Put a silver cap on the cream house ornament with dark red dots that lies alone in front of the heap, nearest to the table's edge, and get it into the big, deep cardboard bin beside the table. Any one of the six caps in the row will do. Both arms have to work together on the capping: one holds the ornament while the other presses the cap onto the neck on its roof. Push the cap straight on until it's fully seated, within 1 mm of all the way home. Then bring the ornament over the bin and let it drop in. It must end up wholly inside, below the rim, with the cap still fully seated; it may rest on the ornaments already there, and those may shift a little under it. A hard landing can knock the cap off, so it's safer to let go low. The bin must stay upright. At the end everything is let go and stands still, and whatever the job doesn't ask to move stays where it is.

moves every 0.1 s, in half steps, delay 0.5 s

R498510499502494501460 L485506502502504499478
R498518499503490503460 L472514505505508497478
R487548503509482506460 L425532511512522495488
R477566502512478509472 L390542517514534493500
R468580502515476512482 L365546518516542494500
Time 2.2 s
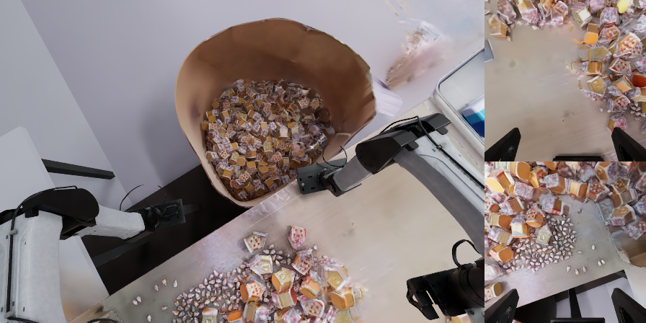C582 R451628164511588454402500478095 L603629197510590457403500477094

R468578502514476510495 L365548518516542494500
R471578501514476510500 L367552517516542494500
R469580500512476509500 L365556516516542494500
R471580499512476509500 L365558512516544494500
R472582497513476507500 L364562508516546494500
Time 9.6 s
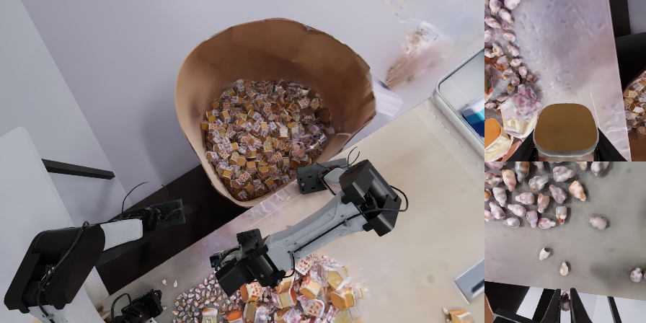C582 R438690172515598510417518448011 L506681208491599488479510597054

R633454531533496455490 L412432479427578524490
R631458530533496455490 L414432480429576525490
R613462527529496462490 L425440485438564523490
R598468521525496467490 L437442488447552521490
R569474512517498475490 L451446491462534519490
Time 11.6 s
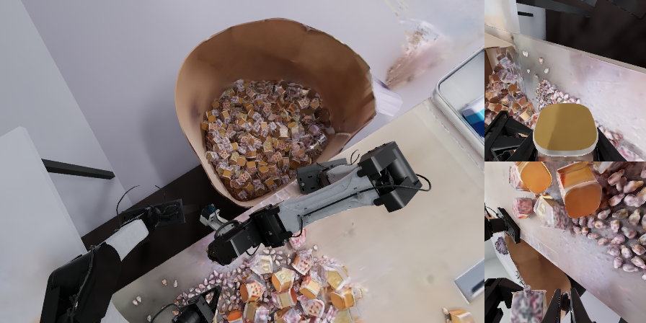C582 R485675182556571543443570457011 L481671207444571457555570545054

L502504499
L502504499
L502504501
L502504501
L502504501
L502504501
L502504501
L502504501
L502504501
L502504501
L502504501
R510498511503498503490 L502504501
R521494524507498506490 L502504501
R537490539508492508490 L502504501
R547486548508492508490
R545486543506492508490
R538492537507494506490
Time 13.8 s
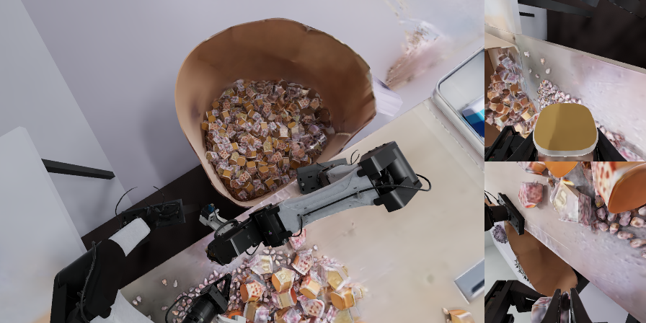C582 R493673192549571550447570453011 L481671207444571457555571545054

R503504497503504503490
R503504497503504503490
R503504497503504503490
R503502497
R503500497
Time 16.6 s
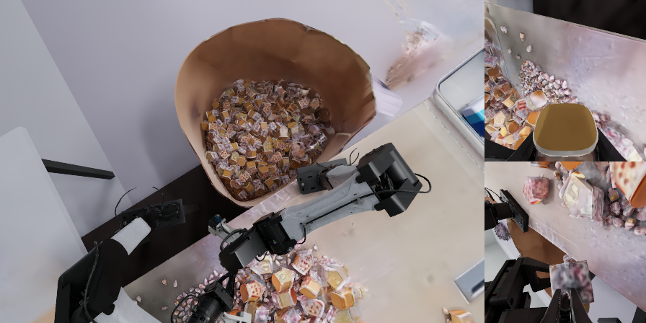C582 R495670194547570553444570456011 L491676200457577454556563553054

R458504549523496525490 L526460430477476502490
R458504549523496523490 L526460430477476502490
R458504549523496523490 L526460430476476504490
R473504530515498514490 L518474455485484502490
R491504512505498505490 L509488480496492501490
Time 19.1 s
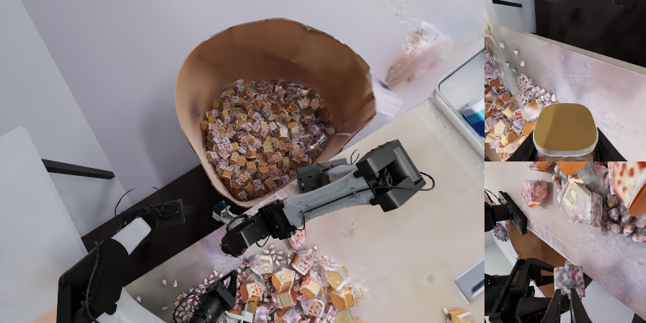C582 R496672194548571552446570454011 L490682209450575456557567548054

hold
hold
hold
hold
L497496497501500498490
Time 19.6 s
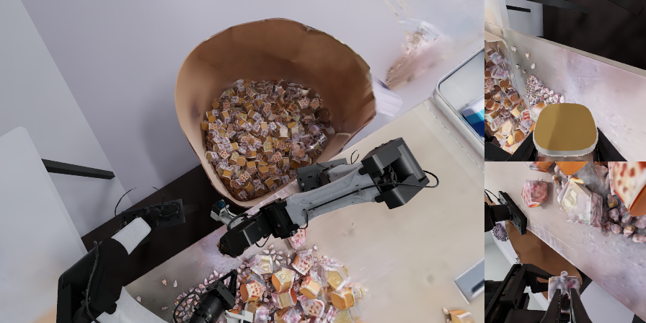C582 R496672194548571552446570454011 L488678209446571456554570546054

L495494497503500497490
L483484494
L474474489
L472476489503498497490
L476486490505498495490
L483498494506498493490
L487500493504498493490
L491504496503500495490
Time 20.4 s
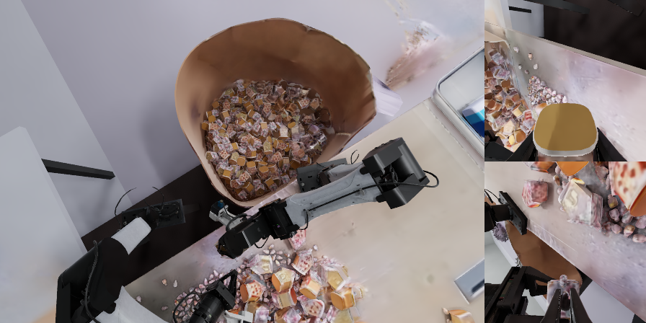C582 R496672194548571552446570454011 L487676209445571455554571546054

L493504496
L497508497503500495490
L497510497503500495490
L499512498503500495490
L499512498503500495490
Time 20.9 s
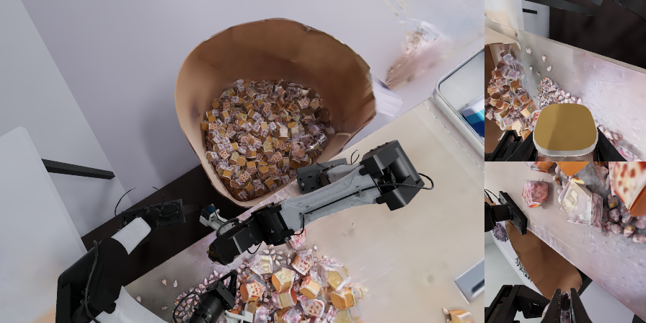C582 R496672194548571552446570454011 L481670207444569455552572547054

L499512498502500494490
L499512498502500494490
L501510498
L501506498
hold
hold
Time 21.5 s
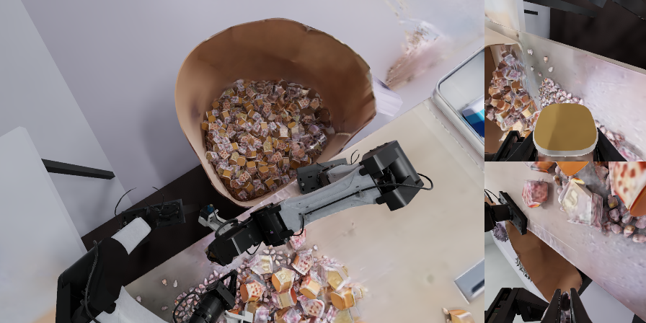C582 R496672194548571552446570454011 L481669207444570456552572547054

hold
hold
L503500495500498500490
L506498491
L509498488500496500490
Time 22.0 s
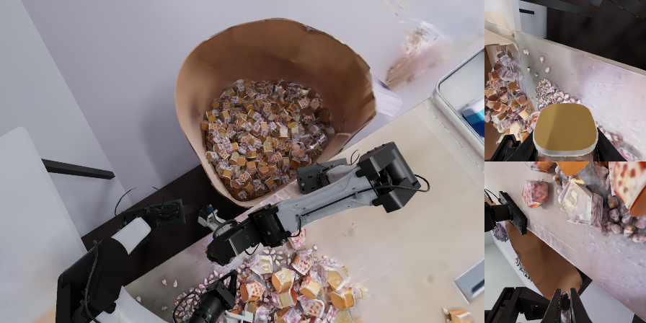C582 R496672194548571552446570454011 L481671207445571456553570547054

L510498484500494500490
L511498482500494500490
L511498480500494500490
L511498482
L510498484500494500490
L512500487
L512500487
L509500488
L509500490
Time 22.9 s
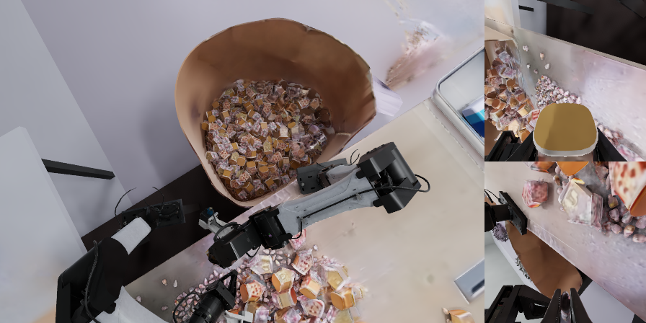C582 R496672194548571552446570454011 L482671205446571455552570549054

L509500490
L506500491
L506500493
L506500493
L506500493
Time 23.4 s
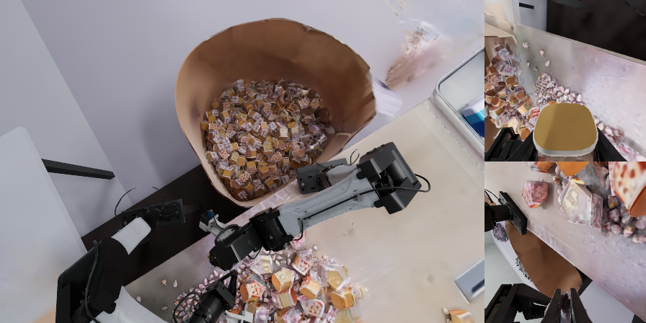C582 R496672194548571551446570453011 L483671203447572455552570549054

L505500495
R497498503 L503500497
R497498503
R497498503
R497498503
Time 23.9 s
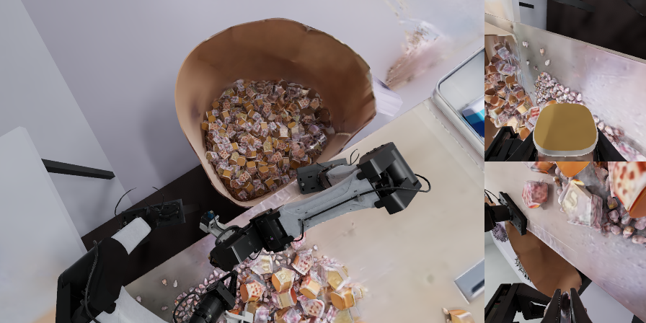C582 R496672194548571551446570453011 L483671203447572455551570550054

R497498503
R497498503
R497498503
R497498503
R497498503
R497498503
R499498504
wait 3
R494498507505498503490 L510502492497494497490
R491498512509498506490 L517502484495490497490
R485496519510498509490 L525502476493486494490
R481498524513498512490 L536506466492482492490
R476498529517498515490 L547506456491478487490
R470496537520498520490 L558506443488472484490
R464496544525498523490 L569508435486468482490
R457496553528498526490 L579510428485462479490
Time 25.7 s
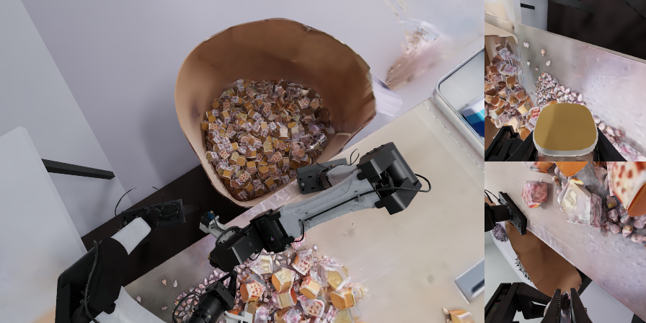C582 R496672194548571551446570454011 L483670203446571455551570550054

R456496557530498528490 L584512425485462478490
R453498560532498529490 L588512424485460478490
R453498562532498529490 L588514426485460478490
R452500564534498529490 L587514428485460478490
R452500564534498529490 L587514428488460476490
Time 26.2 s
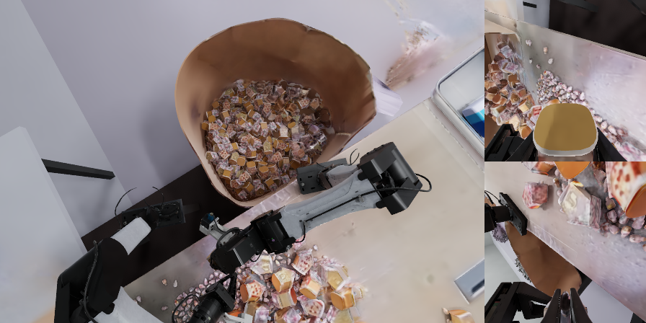C582 R496671193549571551446570453011 L483669201446570454550571550054

R452500564534498529490 L587516430488460476490
R452500566534498529490 L587514430487460478490
R452500566534498529490 L587514430487460478490
R452500566534498529490 L587516430488460476490
R452500566534498529490 L587516430488460476490
R472506544522498518490 L553514462494476484490
R491510525511498507490 L520514495500492492490
R495510519507498504490 L505514512503498495490
R500512515506498502490 L493514527505506497490
R500510515506498502524 L498512522503502497490
R501510511503498503524 L502512515503498497490
R494502507503496503519 L496514522503492495490
R486498498501494504500 L487516536505490495490
R479478478499494504500 L472520582508490494490
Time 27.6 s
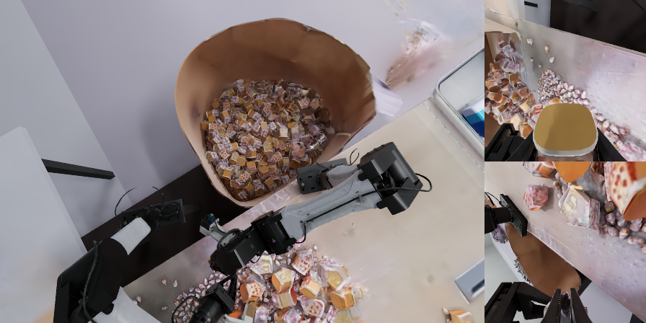C582 R496671192549571550446570453011 L483669201446570454550571549054

R475462452496494501500 L458524621511490490490
R483464431490498497500 L477528659518498488490
R485478430490498497500 L507528671522500485490
R492500444492498500500 L546530665525496482490
R498510452489498501500 L569528663525496482490
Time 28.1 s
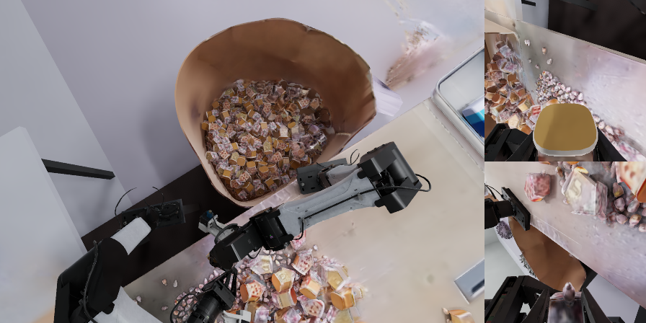C582 R494669196546569556445571457033 L482670204448571453550570551054

R502518461489498501500 L582528662525494482490
R503522466487498501500 L585532663526496480490
R502526468487498501500 L584534661526496480490
R505528466487498501500 L585536659526494480490
R505528466487498501500 L582536660528494480490
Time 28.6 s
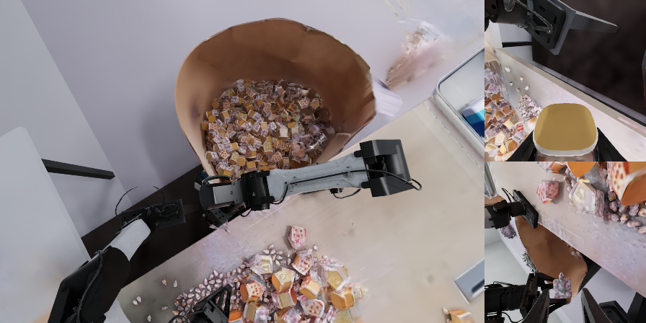C582 R491659188548568555446573458033 L479675234453579461558561554054

R505528466487498501500 L578538661528496480490
R504526468487500501500 L573552662528498478490
R505518474488500499500 L567566664529500477490
R505508483490500497500 L557584660529500477490
R503504490 L548594655528502478490
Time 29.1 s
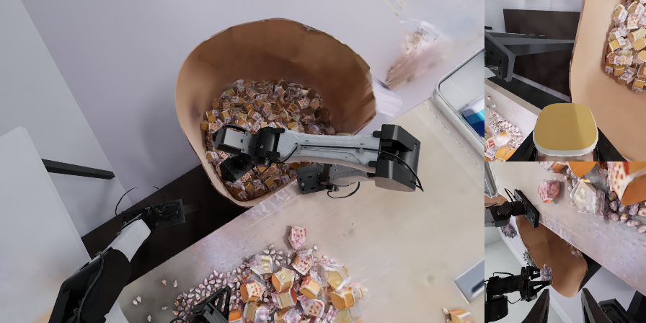C582 R491658188548568556446573458033 L491680267460588475566547559054

R501500496 L536614638525502482490
L529630625523504483490
L520646598519504484490
L519658577514504485490
L515664554510504484490
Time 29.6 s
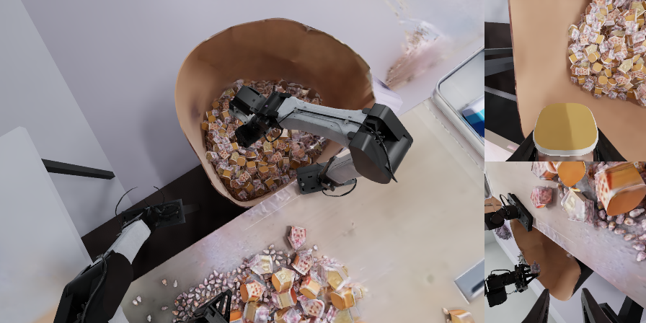C582 R491661184547571553446571454033 L503692297470595488574531560054

L515668539508504486490
L513668530506504485490
L511666528506504485490
L512666524505506483490
L516668517501506482490
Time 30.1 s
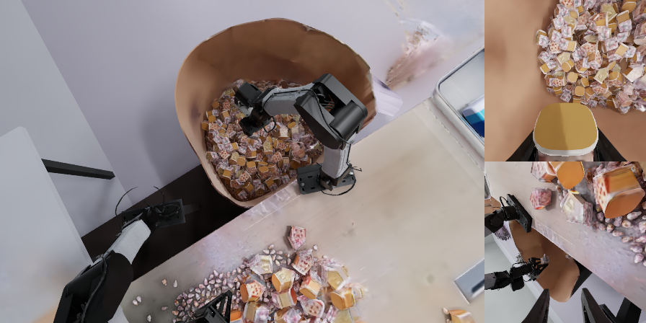C582 R492662184548571552446570453033 L508721312482598493578519559054

L523670508499506479490
L529670501496506476490
L534668497496504474490
L536668495494504474490
L539646492494504474490
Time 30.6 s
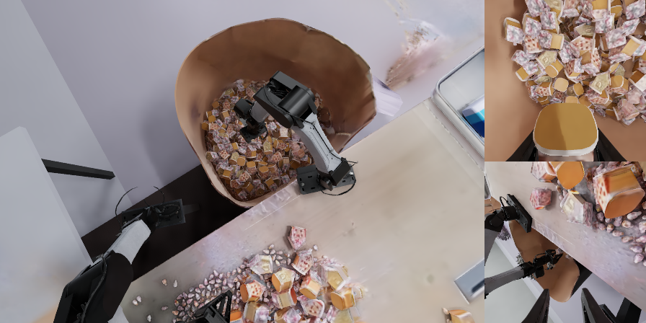C582 R492662184548571552446570453033 L509756314491599491580513559054

L544624489494504476490
L545584487495504478490
L540558490496504482490
L542532490496504482490
L542518490496504484490
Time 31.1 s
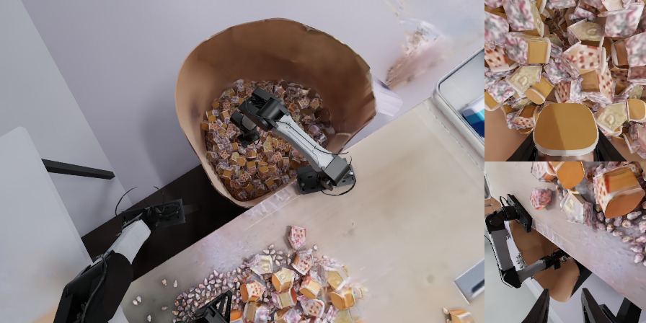C582 R492662184548571552446570453033 L507791316498599490581508558054

L547512487496504484490
L547512485496504484490
L547512485496504484490
L547512485496504484490
L545512485496504484490
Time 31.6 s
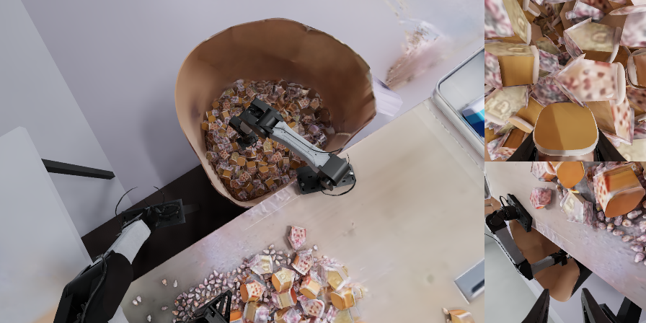C582 R491662184547571552446570454033 L506805316500600490581506558054

L535510486495502488490
L522504493498502493490
L508500502
L498498508
L497498505
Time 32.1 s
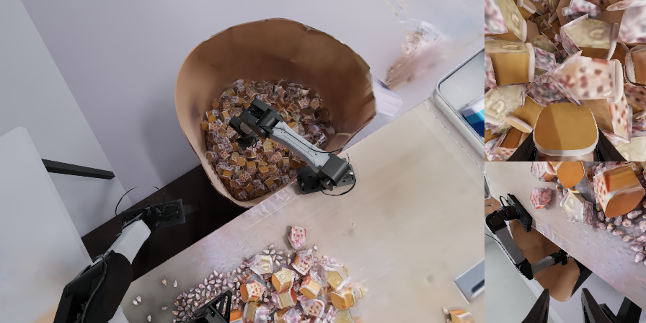C582 R491662184547571552446570454033 L508806315503599490582503558054

L495498503
L495498503
L495498503
L495498503
L495498503
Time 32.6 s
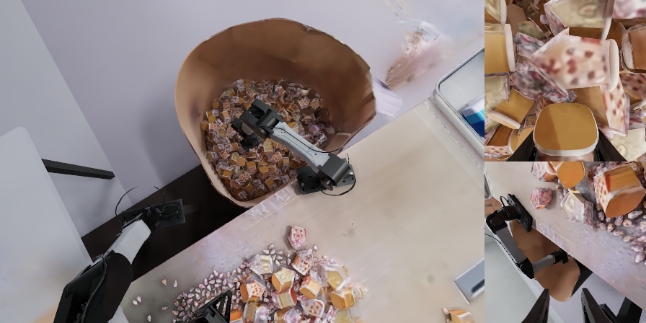C582 R492661184548571552446571454033 L513807314508599488582500557054

L495498503
L495498503
L495498503
L495496503
L495496503
L495498503
L495498503
L495498503
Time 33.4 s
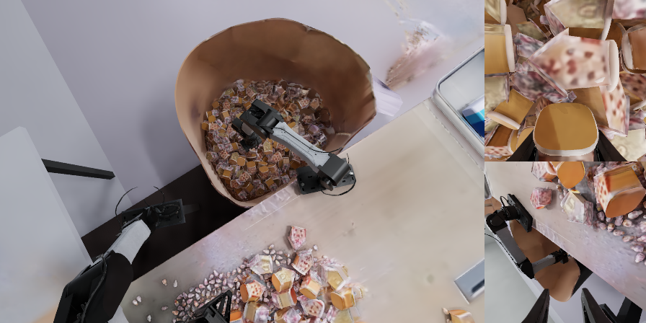C582 R492661184548571552446571454033 L513807314508599488582501557054

L495498503500500500532
L495498503500500500532
L495498503500500500527
L495498503
L498498501
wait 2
L500484500
L498468501
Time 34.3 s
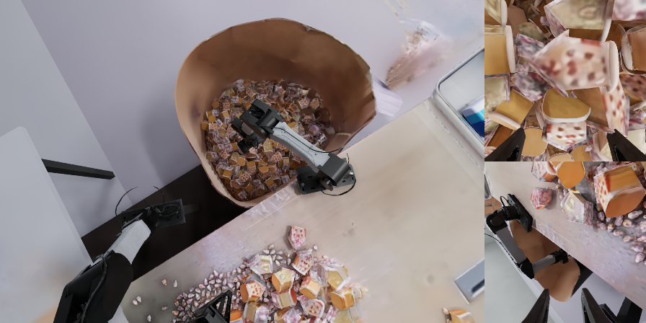C582 R492661184548571552446571454033 L512807314507599488582501557085

L498424499
L495384505
L489358510501500502500
L481354516
L489358510501500502500
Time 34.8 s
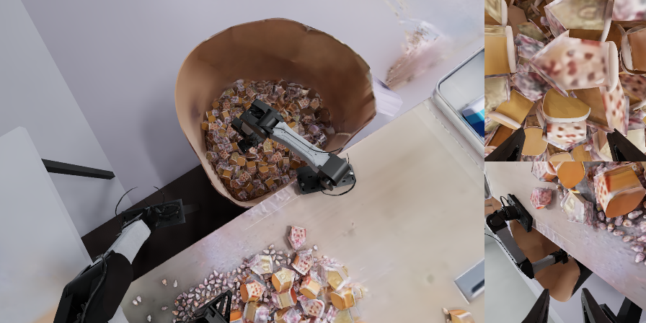C582 R492661184548571552446571454033 L513806314508599488582500557085

L505362495
L516366486495500495500
L519364484493500494500
L513364489495500495500
L508362492
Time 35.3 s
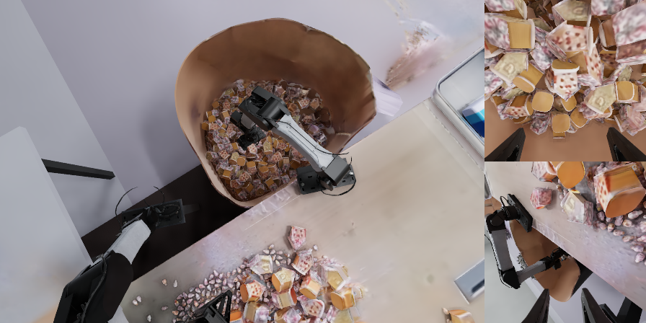C582 R492661184548571552446571454033 L512782314508599487582500557085

L505394497500500500500
L502426499500500500500
L510468492
L516492488
L514500487
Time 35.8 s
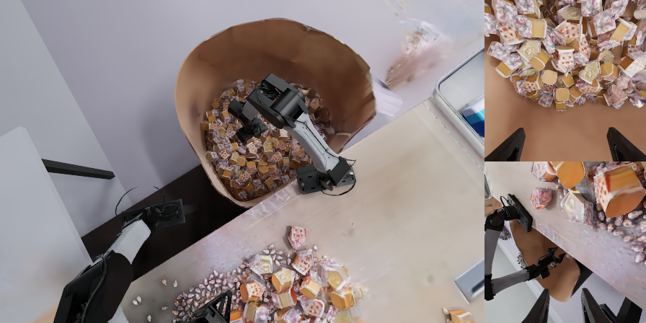C582 R492661184548571552446571454033 L512754314508599488582500557085

L511500490
L510500492
L508500494
L505500495
hold
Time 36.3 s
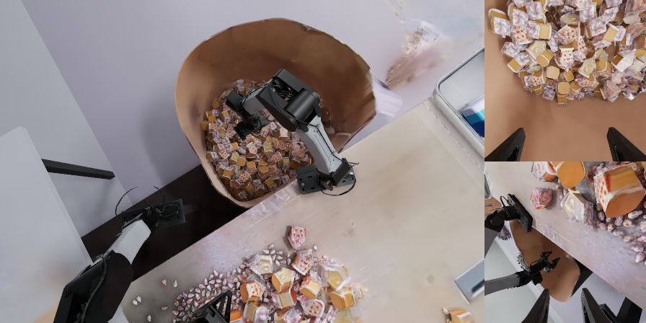C582 R492661184548571552446571454033 L510742316507599489582501557085

hold
hold
L497498503
L497498503
L497498503
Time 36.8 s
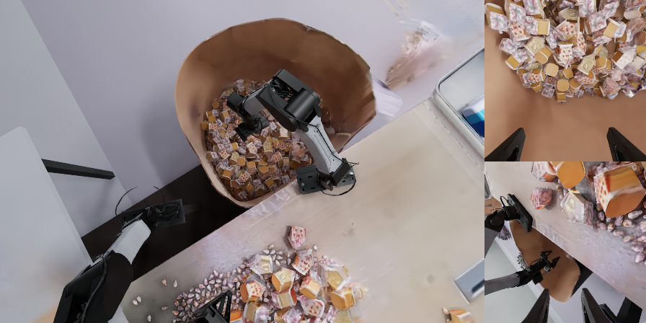C582 R492661184548571552446571454033 L512742314508599487582500557085

hold
hold
hold
hold
hold
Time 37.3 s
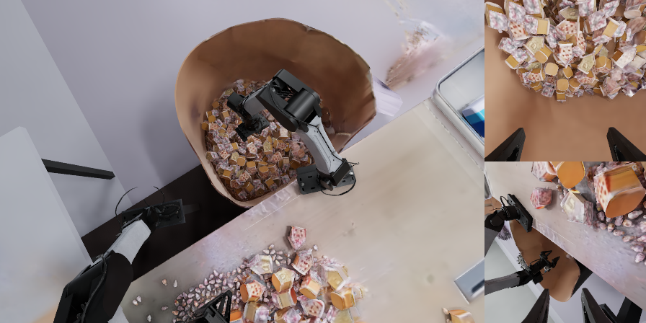C582 R492661184548571552446571454033 L512742314508599487582500557085

hold
hold
hold
hold
hold
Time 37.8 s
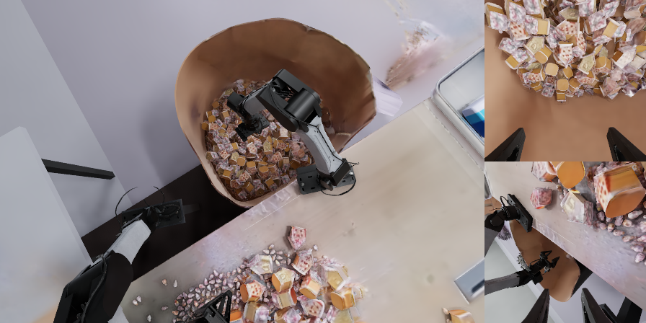C582 R492661184548571552446571454033 L512742314508599488582500557085

hold
hold
hold
hold
hold
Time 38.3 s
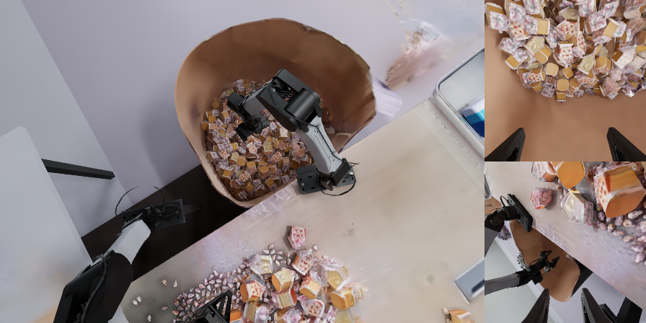C582 R492661184548571552446571454033 L512742314508599488582500557085

done
